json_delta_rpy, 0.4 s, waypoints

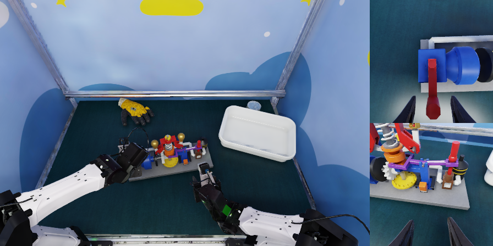R 243 -121 95, 87 28 -41, 30 -95 -1, 43. L 279 155 118, 56 8 -83, 14 -99 0, 46. Camera -125 -58 883, 64 -1 -77, -1 -100 0

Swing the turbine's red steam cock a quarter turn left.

{"right": {"position": {"x": 0.0, "y": -0.1, "z": 0.0}, "rotation": {"roll": 0.0, "pitch": -0.1, "yaw": -0.1}, "grip": 0.45}, "left": {"position": {"x": 0.0, "y": 0.0, "z": 0.1}, "grip": 0.02}}
